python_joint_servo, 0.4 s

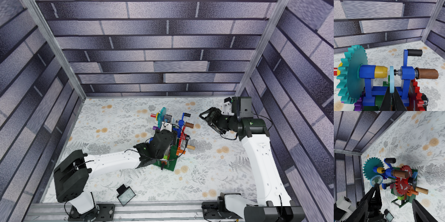R joints 0 69 78 -56 -30 37, 310 -221 316, 58 50 -64, -18 -69 -71, 66. L joints -60 98 65 10 -38 -17, 330 -65 232, 90 -33 -30, -33 -94 4, 4. Camera -115 -36 903, 63 -1 -78, -2 -100 0
right.servo_j([0.004, 1.212, 1.366, -0.982, -0.529, 0.647])
right.gripper.move(0.066)
left.servo_j([-1.045, 1.705, 1.138, 0.181, -0.666, -0.298])
left.gripper.move(0.004)

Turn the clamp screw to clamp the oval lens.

right.servo_j([-0.060, 1.169, 1.311, -1.021, -0.357, 0.655])
left.servo_j([-1.046, 1.772, 1.167, 0.203, -0.685, -0.274])
left.gripper.move(0.000)
